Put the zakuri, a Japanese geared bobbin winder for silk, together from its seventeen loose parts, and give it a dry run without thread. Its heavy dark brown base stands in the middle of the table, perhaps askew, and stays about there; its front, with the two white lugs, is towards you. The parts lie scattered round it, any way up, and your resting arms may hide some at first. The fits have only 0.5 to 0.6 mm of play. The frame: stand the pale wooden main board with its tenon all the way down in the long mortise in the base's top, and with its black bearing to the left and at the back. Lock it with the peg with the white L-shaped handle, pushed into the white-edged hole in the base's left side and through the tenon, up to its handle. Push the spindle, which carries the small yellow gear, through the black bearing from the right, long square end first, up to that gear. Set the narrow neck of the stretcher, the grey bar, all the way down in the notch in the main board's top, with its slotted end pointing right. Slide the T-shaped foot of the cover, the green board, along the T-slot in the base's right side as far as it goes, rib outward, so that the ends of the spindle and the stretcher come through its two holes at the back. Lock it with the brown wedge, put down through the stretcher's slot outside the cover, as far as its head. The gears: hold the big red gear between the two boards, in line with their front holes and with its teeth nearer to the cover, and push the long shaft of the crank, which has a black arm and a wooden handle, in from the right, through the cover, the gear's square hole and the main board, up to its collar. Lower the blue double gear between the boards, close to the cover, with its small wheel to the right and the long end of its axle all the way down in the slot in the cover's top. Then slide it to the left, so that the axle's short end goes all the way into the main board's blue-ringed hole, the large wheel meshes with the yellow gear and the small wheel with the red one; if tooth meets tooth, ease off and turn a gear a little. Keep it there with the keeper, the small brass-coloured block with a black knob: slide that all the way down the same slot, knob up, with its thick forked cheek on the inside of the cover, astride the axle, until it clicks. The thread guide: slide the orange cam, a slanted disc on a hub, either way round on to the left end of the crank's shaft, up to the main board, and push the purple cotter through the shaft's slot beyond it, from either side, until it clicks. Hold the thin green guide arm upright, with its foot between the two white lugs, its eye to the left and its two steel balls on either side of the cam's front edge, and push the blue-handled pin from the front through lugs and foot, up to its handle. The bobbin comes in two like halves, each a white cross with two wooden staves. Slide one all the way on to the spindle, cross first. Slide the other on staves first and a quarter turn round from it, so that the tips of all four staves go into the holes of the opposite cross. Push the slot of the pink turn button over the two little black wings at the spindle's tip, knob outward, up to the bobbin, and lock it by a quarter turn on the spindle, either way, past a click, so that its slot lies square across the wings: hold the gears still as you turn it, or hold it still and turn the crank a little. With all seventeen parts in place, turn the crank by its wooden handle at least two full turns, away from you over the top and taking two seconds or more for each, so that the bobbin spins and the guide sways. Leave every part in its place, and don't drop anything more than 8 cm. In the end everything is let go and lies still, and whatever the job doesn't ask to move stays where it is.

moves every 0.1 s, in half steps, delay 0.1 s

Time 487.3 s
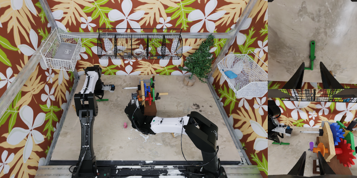C550 R500677377493528596600498508031 L440708405500600497507497400036

hold
hold
hold
hold
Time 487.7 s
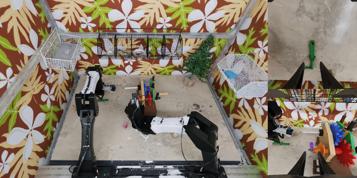C550 R500677377493528596600498508031 L440708405497600496506496400036

hold
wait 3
L500512500
L500522503502498499500
L498532504
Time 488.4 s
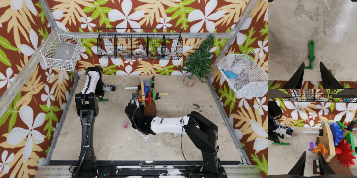C550 R500677377493528596600498508031 L440709404497600495505495400036

L499532511504496499500
L499522518510496500500
L499516524513498500500
L498522517510498500500
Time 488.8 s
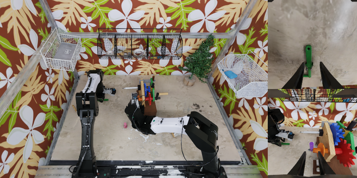C550 R500677377493528596600498508031 L440716403497600491505492401036

L498516517510498500500
L498504520510498500500
L499502518510498500500
L499502518510498500500
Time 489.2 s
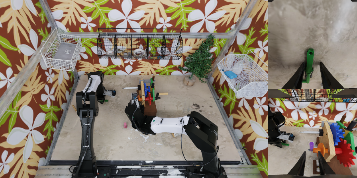C550 R500677377493528596600498508031 L440719402497600491505491401036

L499502518510498500500
L498502520510496500500
L499502518510496500500
L499502518510498500500
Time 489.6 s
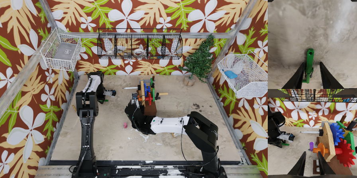C550 R500677377493528596600498508031 L440719402497600491505492401036

L499502518510498500500
L498502520508498501500
L498502520508498501500
L498496520507498499500
L498492520507496499500
L498494520508498501500
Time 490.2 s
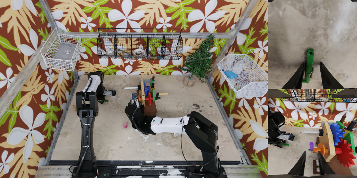C550 R500677377493528596600498508031 L440719403497600492505492400036

L500496516507498499500
L498498514507498499500
L497498513507498499500
L499498511506498501500
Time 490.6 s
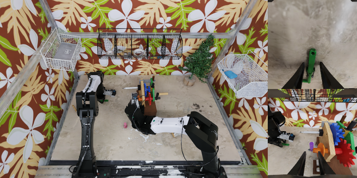C550 R500677377493528596600498508031 L440719403497600493505493400036

L500496510504498499500
L500496510504498499500
L498496510506496501500
L499496511506498501500
L500498510
L498496510
L498496510
L499496508
L499498508
L501498507504498499464
L499498506504498499464
L500498503502498499485
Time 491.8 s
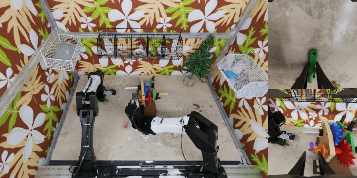C550 R500677377493528596600498508031 L440719404497600494506495400015

L501498502502500499487
L503496503502500499487
L503498503502500499487
L503496503
L501498502
L501498502
L501498502
L501498502
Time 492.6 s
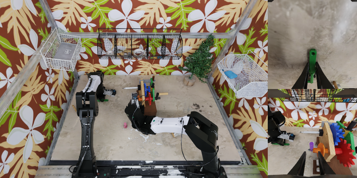C550 R500677377493528596600498508031 L440719404497600495506495400014

hold
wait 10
R496494488500486484500 L502478496497500500490
R492486478501472469500 L501458492
R492470455506452444500 L517426492500482490490
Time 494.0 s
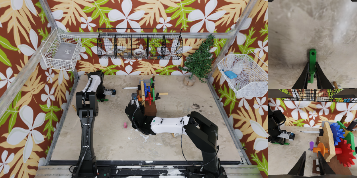C550 R500677376492529595599495510031 L440719405498600496506496400014

R490450439511434427500 L532404485502462480490
R492444419522422416500 L558378466503436462490
R488446409530414407500 L576352451503418449490
R492462401540410403500 L593340433497404438490
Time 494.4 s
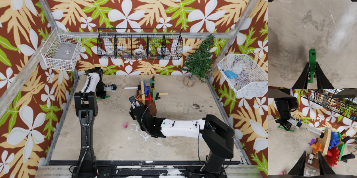C550 R502670367474530592586463536031 L445709404509600499524497403014

R491470399549408404500 L601342431494398433490
R496480396560408408500 L608362423484398426490
R496478393566408413500 L610378419474398420490
R496480390577408420500 L615390413462402418490
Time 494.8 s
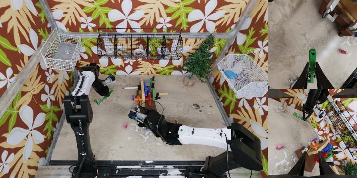C550 R506666353450529581539424552031 L459686392538592509564481426014

R495480391583410428500 L617394406455406415490
R491486399585416439500 L612408394444414414490
R487490408582424449500 L608420385437420412490
R471496441562444465500 L593444389434432422490
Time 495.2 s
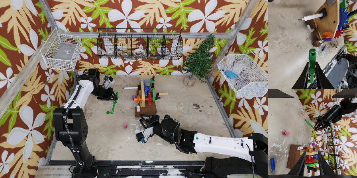C550 R509664338429525565491404526031 L476674374566574514574441468014

R457500473543462481500 L582462395434442430490
R449502497525476490500 L559478424446458449490
R448508511515486496500 L543488445457472463490
R459494510508492501500 L525486480476484476490
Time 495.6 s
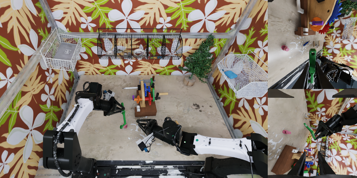C550 R505667334420524555475403505031 L487671355582556514555417511014

R469476507508494507500 L513486497487490487490
R480472503506496508500 L507486505497496493490
R483476504505496506500 L505486503
R484480503505496506500 L504488502
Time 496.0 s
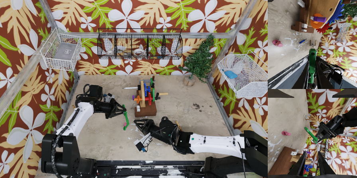C550 R503668335419523554474404502031 L489670353585551515548415521014

R484480503502496506500 L503490500
R487484503502498506500 L503492500
R491492502 L503492500
R496500501 L501492502
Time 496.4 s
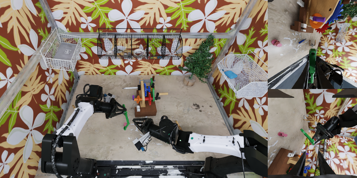C550 R501665335418520554476403501031 L489670353585550515547414522014

L501494502
L500494503
L500494503
L500496503
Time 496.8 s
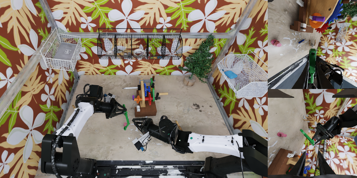C550 R500665335418520554477403500031 L490670353585550515547414521014

hold
hold
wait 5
R494502505499498498500
R489502509
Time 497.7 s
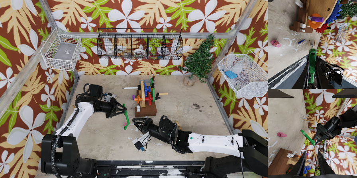C550 R500665335418520554477403500032 L490669354585550515547414520014

R483504511499496498500
R482508512499496498500
R482508512497494500500
R482504512498494501500
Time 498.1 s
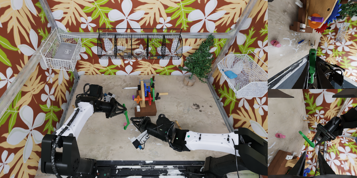C550 R498666337418521553476403501032 L490669353585550515547414520014

R482500512
R480500511
R479502509
R482504509
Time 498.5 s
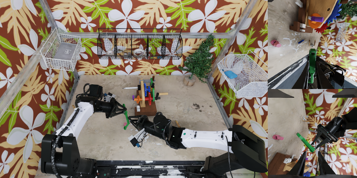C550 R494666339417521551476403501032 L490669353585550515547414520014

R482504509
R482504512
R488502507
R494502505
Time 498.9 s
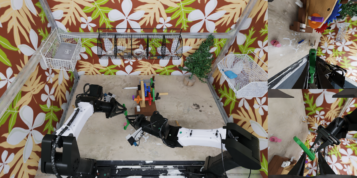C550 R491667341416521551477403501032 L490669353585550515547414520014

hold
hold
R501502502499500498468
R500502500499500498468
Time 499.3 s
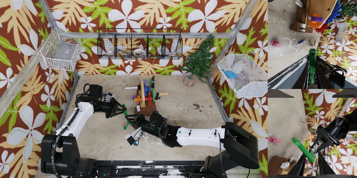C550 R491667341416520551477403501022 L490669353585550515547414520014

R500502500499500498487
R500500500500500500491
R500500500500500500491
R500500500500500500491
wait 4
L500500500498500501514
L500500500498500501510
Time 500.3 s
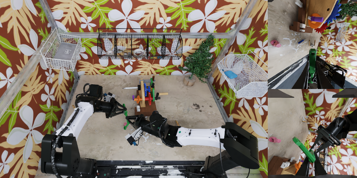C550 R491667341416521551477403501010 L490669353585550515547414520014

L500500500498500501508
hold
hold
hold
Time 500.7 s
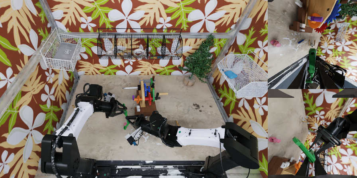C550 R491667341416521551477403501010 L490669353585550515547414520024

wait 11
L482492491
L465480485500502500500
L447468481
L434458479500504500500
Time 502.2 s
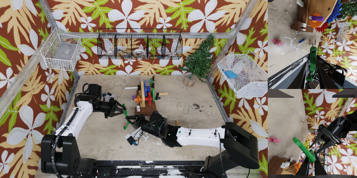C550 R491667341416521551477403501010 L487668353584552515548415520024

L461490480520524515500
L491526482538542531500
R508496517499504498491 L506536482533538528500
R516488533499508496491 L503528487521524519500
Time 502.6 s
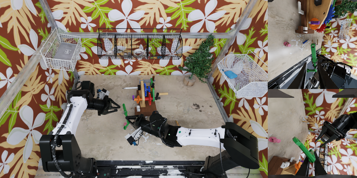C550 R491667341416521551477403501010 L481665353581557514557418505024

R535470562499516496491 L495516494510510510500
R548452582499522498491 L495512494504504505500
R565436594499526498491 L527550496526526520500
R578422597500528500491 L558588499550548534500
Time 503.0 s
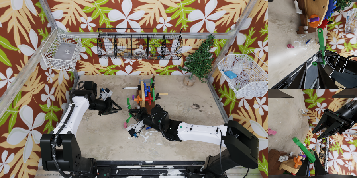C550 R496664353422523559475403505010 L481668352578561512562422493024

R587414589500530500491 L592616503574564544500
R592416582500530500491 L600622519591566543500
R591426568499526498491 L603616532603562535500
R590434561499526498491 L608608539610560525500
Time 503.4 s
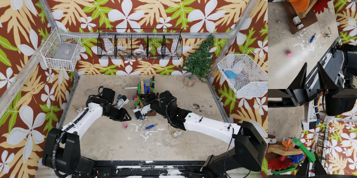C550 R510652370433521572478403508010 L496686346568573504565442450024

R573446539499520498491 L602598531606554517500
R554454523500514500491 L597588522602550508500
R532470505500506500491 L570564520581538502500
R519478498 L551542518563526498500
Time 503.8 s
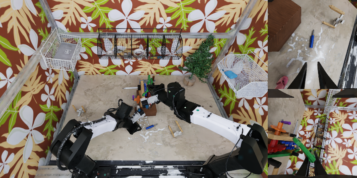C550 R520645378442521579479403510010 L511707342562577512545477414024

R509480492 L530508527545512495500
R507478492 L519490526531504493500
R505476491 L510486522519500492500
R505474491 L506492513511500494500
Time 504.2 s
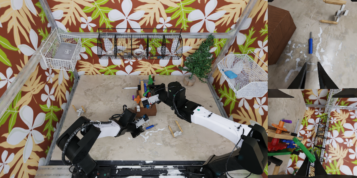C550 R521645378443523579478403512010 L516711344563574521537495407024

R505476493 L502496506506500495500
R503482495
R502494499
hold
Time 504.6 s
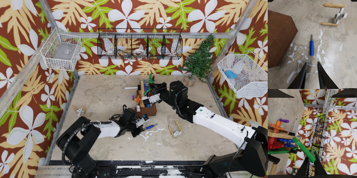C550 R522642377442520579479403510010 L516710345565573523536497407024

R500506500
R500504500
hold
hold
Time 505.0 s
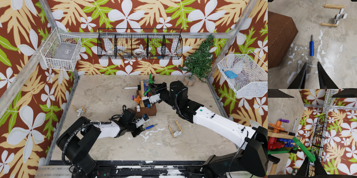C550 R522642377442521579479403510010 L516710345565572524536498407024

hold
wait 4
L512512506500498500510
L523522512500498503510
L531530519500496503506
